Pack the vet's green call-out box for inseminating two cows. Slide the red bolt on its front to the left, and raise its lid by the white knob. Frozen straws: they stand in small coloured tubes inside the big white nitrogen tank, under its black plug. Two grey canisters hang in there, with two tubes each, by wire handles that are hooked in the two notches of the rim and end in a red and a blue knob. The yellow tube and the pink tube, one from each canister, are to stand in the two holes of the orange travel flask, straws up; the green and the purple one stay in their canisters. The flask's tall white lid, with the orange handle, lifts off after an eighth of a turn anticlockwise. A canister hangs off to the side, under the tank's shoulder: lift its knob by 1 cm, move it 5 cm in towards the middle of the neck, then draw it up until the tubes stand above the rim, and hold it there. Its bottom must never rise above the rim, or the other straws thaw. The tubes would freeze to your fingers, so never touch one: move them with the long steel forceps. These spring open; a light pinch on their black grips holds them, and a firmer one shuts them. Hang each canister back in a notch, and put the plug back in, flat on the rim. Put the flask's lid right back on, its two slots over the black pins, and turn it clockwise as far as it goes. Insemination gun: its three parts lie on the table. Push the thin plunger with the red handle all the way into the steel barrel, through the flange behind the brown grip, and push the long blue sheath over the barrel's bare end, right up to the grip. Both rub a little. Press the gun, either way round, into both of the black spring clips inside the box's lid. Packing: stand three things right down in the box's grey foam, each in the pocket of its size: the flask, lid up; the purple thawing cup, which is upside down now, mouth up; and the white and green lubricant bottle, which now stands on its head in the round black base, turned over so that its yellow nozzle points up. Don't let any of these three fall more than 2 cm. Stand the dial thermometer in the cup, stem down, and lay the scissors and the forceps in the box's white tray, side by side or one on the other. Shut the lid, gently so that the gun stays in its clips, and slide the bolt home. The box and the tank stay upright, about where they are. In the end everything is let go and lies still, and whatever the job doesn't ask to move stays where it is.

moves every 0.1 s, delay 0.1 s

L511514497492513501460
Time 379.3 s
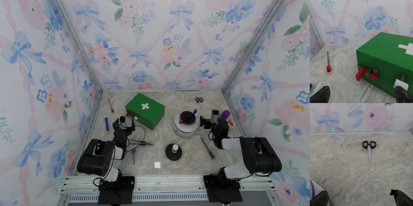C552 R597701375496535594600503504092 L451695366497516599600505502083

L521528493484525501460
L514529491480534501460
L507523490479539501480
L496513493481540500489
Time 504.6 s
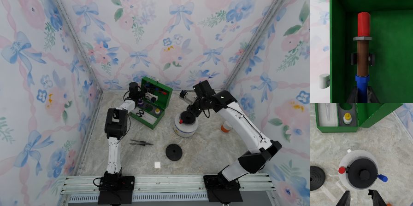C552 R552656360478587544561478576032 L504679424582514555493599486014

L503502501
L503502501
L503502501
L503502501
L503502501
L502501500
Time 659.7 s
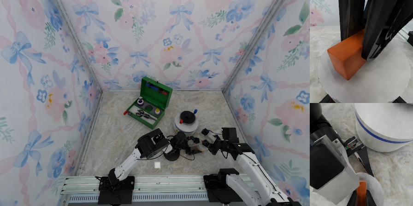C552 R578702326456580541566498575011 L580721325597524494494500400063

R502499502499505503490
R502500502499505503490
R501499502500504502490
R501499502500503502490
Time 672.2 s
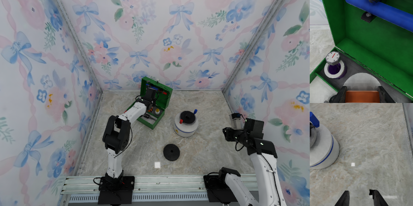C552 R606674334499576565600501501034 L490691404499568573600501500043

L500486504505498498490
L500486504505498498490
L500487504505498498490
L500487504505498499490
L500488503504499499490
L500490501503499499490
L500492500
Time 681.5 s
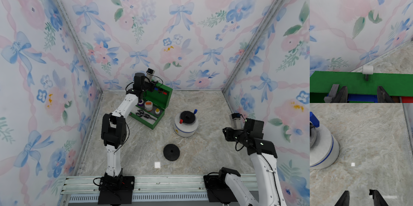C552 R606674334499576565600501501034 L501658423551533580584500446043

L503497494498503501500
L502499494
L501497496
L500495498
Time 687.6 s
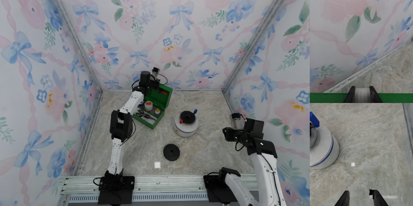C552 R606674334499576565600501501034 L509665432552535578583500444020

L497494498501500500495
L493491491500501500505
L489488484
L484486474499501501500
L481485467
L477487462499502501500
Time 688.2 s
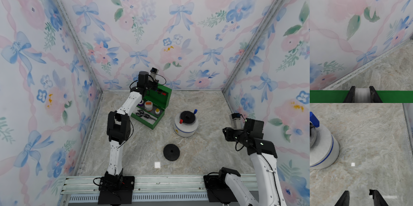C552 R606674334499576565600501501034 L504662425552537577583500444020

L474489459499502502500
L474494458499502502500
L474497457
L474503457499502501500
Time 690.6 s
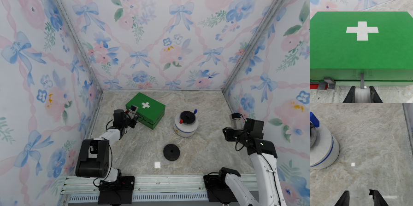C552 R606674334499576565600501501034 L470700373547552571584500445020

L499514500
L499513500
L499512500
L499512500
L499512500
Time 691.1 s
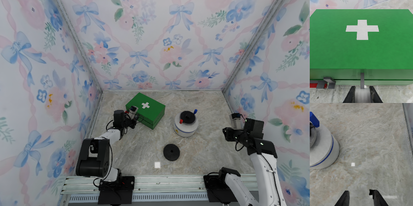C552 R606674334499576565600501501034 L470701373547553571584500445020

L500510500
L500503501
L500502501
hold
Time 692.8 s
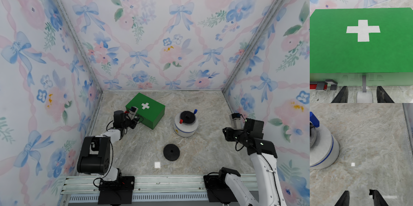C552 R606674334499576565600501501034 L469702374547551572583501444041

L492496464491505500500
L477488466492506502500
L466487473493507503500
L449498490490505503500
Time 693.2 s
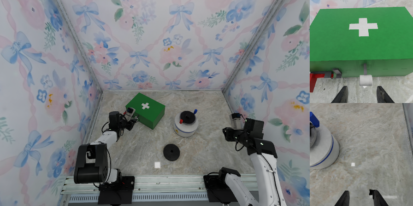C552 R606674334499576565600501501034 L461698368547553570582502443041

L439504504488504503500
L443507517490501502493
L452510521492500502493
L481516515493501499495
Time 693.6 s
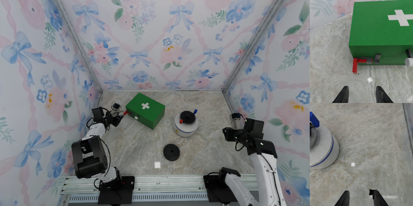C552 R606674334499576565600501501034 L437697377540558571585505447035

L501520513494502498500
L513520504493503497500
L515516501494503497500
L511506500496502497500
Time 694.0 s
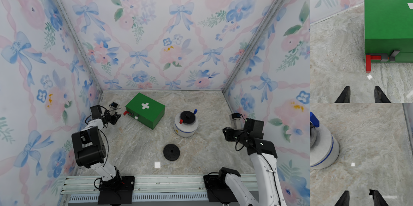C552 R606674334499576565600501501034 L437703380542561567584502445035

L507501499497501498500
L506500498497501498500
L506500498496501498500
L506501498496501498500
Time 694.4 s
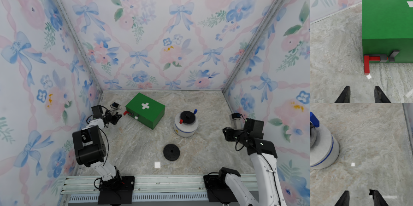C552 R606674334499576565600501501034 L437703380542560567583503445035

L506501497496501498500
L506503495495500497500
L505504494495500498500
L503503496497500498500
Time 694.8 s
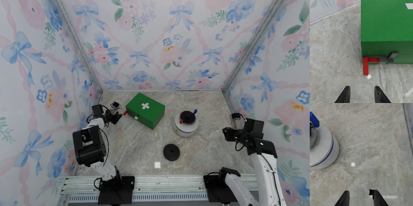C552 R606674334499576565600501501034 L438703380543561566583501444035

L501501498
hold
hold
hold
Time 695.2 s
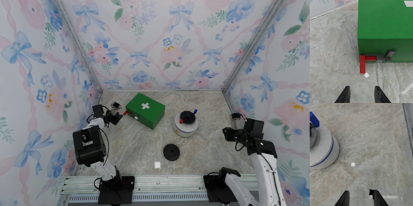C552 R606674334499576565600501501034 L439704380544562565583499444035

hold
L500501507502499500500
L501503514504498501500
L506511520504498501500
L511517523503498502500
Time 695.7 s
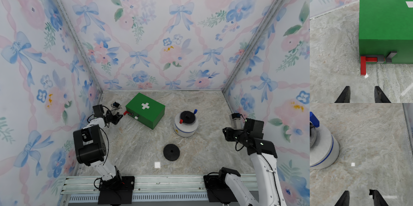C552 R606674334499576565600501501034 L440705382545561565583498445035

L511520521502498502500
L509520519501498502500
L503512515502498503500
L500506512503498503500
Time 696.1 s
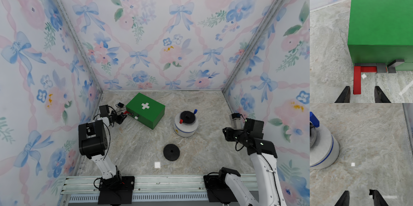C552 R606674334499576565600501501034 L445714386547562563582496444035

L497500509503498503500
L496498507503498503500
L496499506502498503500
L496500504502498503500
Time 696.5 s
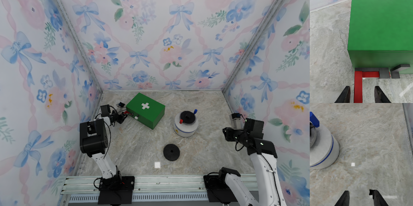C552 R606674334499576565600501501034 L445713387546561564583496444035

L496501504502498503500
L497501503501499503500
L498501502
hold
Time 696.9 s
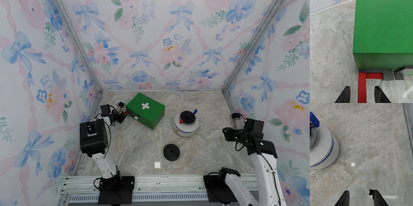C552 R606674334499576565600501501034 L444713388544562565583499445035

hold
hold
hold
hold
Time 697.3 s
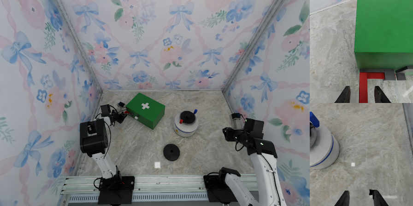C552 R606674334499576565600501501034 L444713388543562566584500445035

hold
L501501499500500500473
L501502499500500500473
L500501499500500500486
L499501500
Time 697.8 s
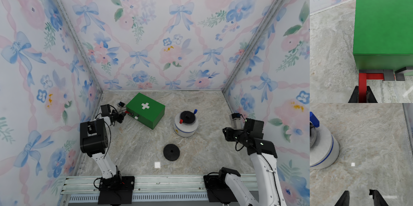C552 R606674334499576565600501501034 L444713388544562565583499445010

L500501500
L501500499
L505500496501498500500
L509500494
L512501491
L514501489499500500500
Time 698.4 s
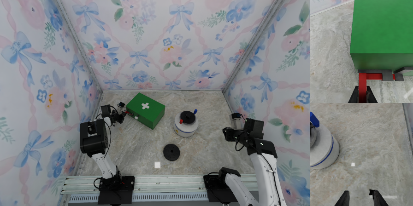C552 R606674334499576565600501501034 L446713387543561566584500445010

L512501490
L510501491
L508501492
L507501493
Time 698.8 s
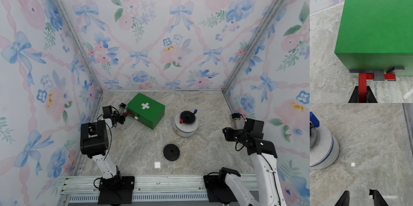C552 R606674334499576565600501501034 L448713386543561566584500445010

L506501494
L506501494
L505501494
L503501496
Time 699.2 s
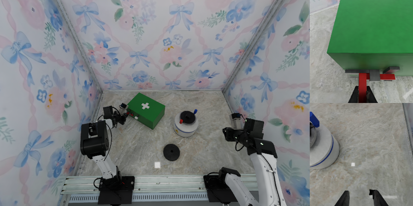C552 R606674334499576565600501501034 L449713385544561566584500445010

L501501497
L500501498
L500501498
L500501498
L500501498
L500501498
L500501498
L500501498
L500501498
L500501498
L500501499499500500535
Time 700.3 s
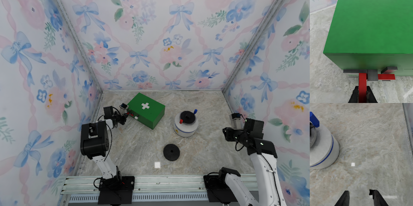C552 R606674334499576565600501501034 L449713385543561566584500445010

L500501500500500500535
L500498501501501500521
L497494504503501500500
L495487497502501499500
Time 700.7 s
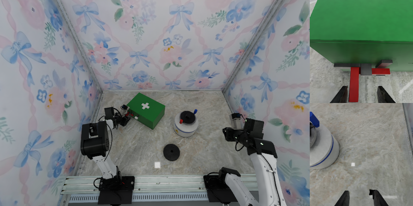C552 R606674334499576565600501501034 L450716382544565562583496445043

L492481490502502499500
L486468487504501500500
L480459488507501500500
L483463494508501500500
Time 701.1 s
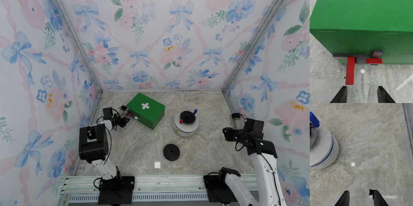C552 R606674334499576565600501501034 L448710377543566561584497445043

L487472499508501499500
L494484503506502499500
L496490505505501498500
L496490506505501499500
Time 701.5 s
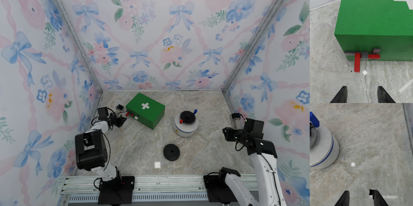C552 R606674334499576565600501501034 L445706375542565563584498446043

L496489507506501499500
L496489508506501499500
L496488508507501499500
L496489508507501499500
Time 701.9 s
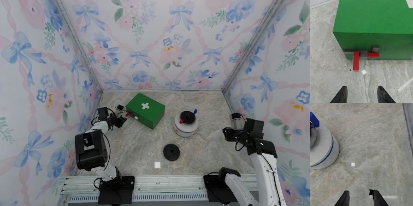C552 R606674334499576565600501501034 L445706374543565563584497446043

L498490508506501500500
L499492507504501500500
L500495505
L499496504
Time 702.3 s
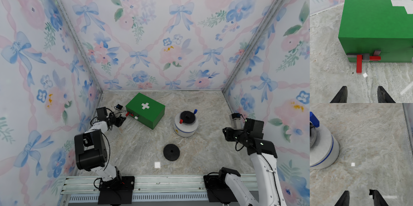C552 R606674334499576565600501501034 L445704376544562565583499445043

L499497503
L499497503
L499498502
hold
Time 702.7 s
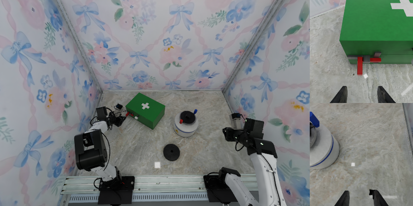C552 R606674334499576565600501501034 L444703377544561566583500445043

hold
hold
hold
hold
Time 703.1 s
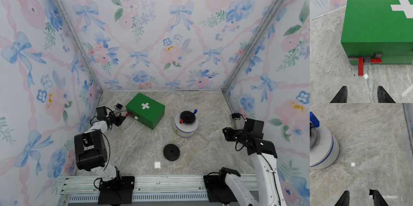C552 R606674334499576565600501501034 L444703377544561566583500445043

hold
hold
hold
hold
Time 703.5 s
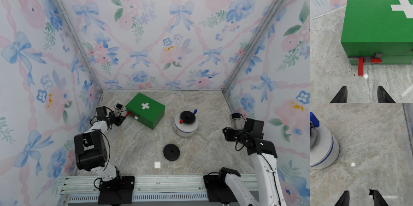C552 R606674334499576565600501501034 L444703377544561566583500445043

hold
hold
hold
hold
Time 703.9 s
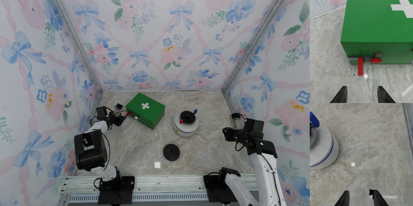C552 R606674334499576565600501501034 L444703377544561566583500445043

done
